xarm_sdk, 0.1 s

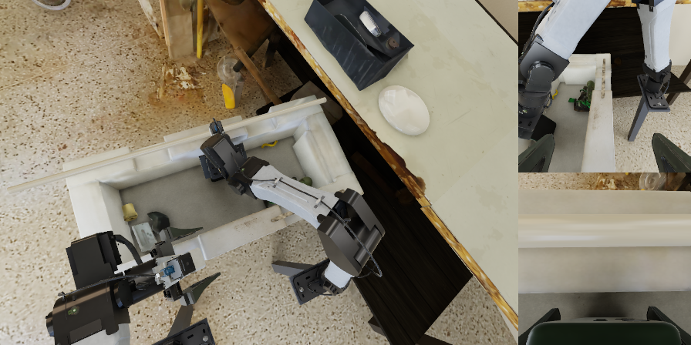R 449 -59 239, 57 -2 -82, -1 -100 2, 82. L 200 72 443, 2 -95 -32, -100 -2 -1, 91. Camera 203 69 993, 20 -28 -94, -38 -91 19
right.set_servo_cartesian([448.6, -59.2, 239.0, 178.5, -34.9, 0.3])
right.set_gripper_position(759)
left.set_servo_cartesian([199.7, 71.5, 442.8, -178.4, -71.4, -90.6])
left.set_gripper_position(842)

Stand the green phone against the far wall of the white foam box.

right.set_servo_cartesian([458.7, -52.7, 237.0, 179.8, -34.2, 0.6])
right.set_gripper_position(646)
left.set_servo_cartesian([199.7, 71.5, 442.7, -177.9, -71.4, -91.0])
left.set_gripper_position(850)
